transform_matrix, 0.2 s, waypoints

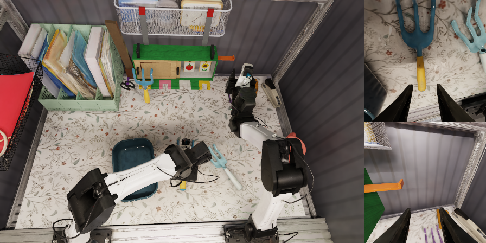R 580 -298 238, 98 -20 2, -20 -98 0, 52. L 218 -64 75, 10 -14 -99, -14 -98 12, 48. Camera 12 -1 908, 46 -7 -89, -4 -100 5
right matrix: -0.022 -0.200 0.980 0.580 0.005 -0.980 -0.200 -0.298 1.000 0.001 0.022 0.238; gripper: 0.052
left matrix: 0.984 -0.144 0.102 0.218 -0.130 -0.982 -0.137 -0.064 0.120 0.122 -0.985 0.075; gripper: 0.048

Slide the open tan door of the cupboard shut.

right gripper: 0.051
left matrix: 0.986 -0.142 0.082 0.212 -0.133 -0.985 -0.106 -0.058 0.096 0.094 -0.991 0.075; gripper: 0.047
